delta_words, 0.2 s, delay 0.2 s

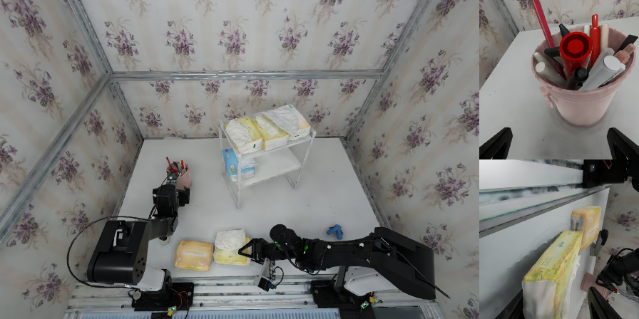R 32 817 238, -84 54 6, -54 -84 4, 58. L -277 796 500, -22 45 87, 97 19 14, 93. Camera 874, 1 77 64, 100 -1 0

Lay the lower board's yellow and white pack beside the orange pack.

R right 51 up 2 near 8 cw 1 open 4 L right 0
